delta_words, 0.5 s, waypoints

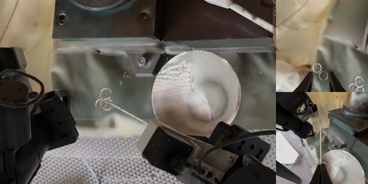R -210 599 55, -79 32 53, 56 0 83, 2. L -424 699 123, -14 81 58, 97 0 24, 29. Camera 722, -38 91 17, 92 39 0

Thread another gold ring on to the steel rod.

R tipaway 0 close 2 L right 10 up 11 away 14 tipaway 4 cw 1 tipright 1
